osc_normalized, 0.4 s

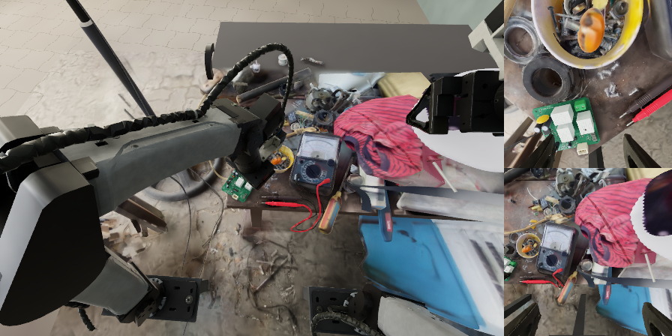R 279 -274 323, 49 0 -87, 1 -100 1, 93. L 293 15 70, 11 -11 -99, -66 -75 1, 62. Camera 61 -4 564, 45 5 -89, 6 -100 -2

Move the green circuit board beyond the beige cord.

[0.000, 0.000, 0.000, 0.000, 0.000, 0.000, -1.00, -0.139, 0.176, -0.032, -0.042, -0.062, 0.164, -0.32]
